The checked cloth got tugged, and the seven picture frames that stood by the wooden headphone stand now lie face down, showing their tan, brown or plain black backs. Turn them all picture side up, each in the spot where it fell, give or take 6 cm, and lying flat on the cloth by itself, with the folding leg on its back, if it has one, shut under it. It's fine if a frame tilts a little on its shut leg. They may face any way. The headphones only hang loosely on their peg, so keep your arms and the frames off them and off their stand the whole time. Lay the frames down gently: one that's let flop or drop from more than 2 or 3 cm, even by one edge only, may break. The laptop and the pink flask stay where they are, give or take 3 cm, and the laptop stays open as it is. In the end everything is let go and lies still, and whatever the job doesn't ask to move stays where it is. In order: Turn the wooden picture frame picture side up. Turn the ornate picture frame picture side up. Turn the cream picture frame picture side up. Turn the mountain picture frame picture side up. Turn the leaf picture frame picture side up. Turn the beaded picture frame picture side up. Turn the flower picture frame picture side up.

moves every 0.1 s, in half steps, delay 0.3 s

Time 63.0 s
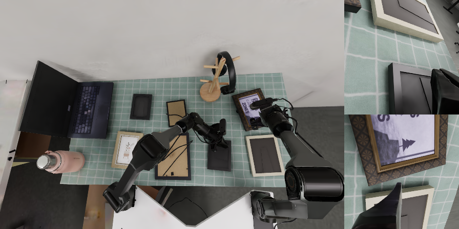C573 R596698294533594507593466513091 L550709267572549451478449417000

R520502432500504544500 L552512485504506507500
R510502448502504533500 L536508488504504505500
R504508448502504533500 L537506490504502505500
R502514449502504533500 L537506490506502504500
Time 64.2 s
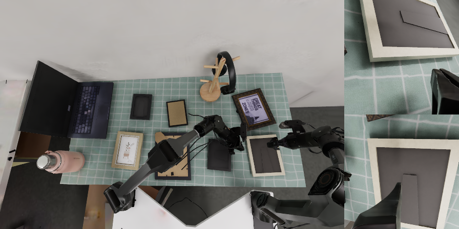C573 R605705268475597500597525507091 L568713263565558450475455414000

R504510488506504511500 L517502494504498501500
R505510490504504511500 L517502494
R505510490504504511500 L517502494
R505510490503504509500 L516502497
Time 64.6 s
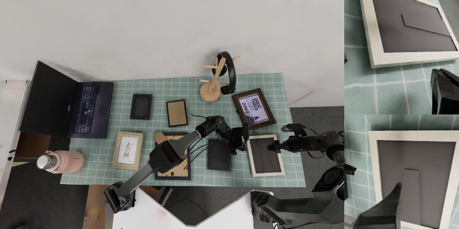C573 R605707266469595502595531507091 L570713263565559452475457413000

R505506496504504505500 L512500498
R504502499 L509500497
R504500501 L507500496
R505500503 L507500496
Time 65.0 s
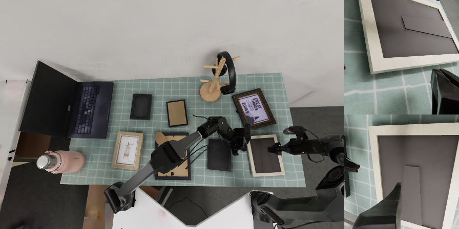C573 R605709264464593502593536506091 L571713263564560452475458413000

R505500503 L507500496
R505500503 L507500496
R503500503 L505502496
L504502499
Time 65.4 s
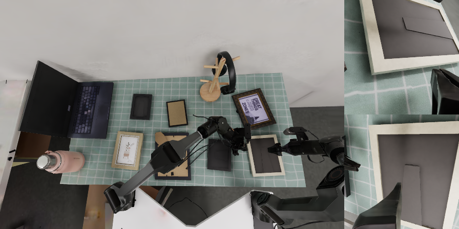C573 R605709264463593503593537506091 L572713263565560452475457413000

hold
hold
L501498504
hold
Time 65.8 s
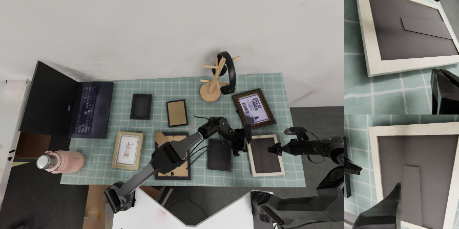C573 R605709264463593504593537506091 L572713262564560452475457413000

hold
hold
hold
hold
R496518495 L506516498502498499500
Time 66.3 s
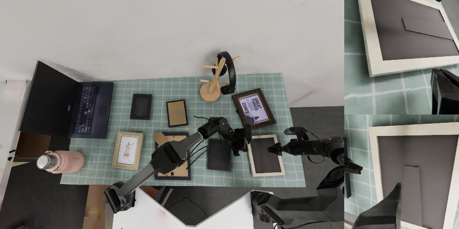C573 R605709264463593504593537506091 L572713262565560453476457413000

R491536490499500498500 L511532496
R486544490 L511542496
R485542494 L511546494
R485530501 L509534497
R486522502 L511520496
R481512500499498503500 L512510498
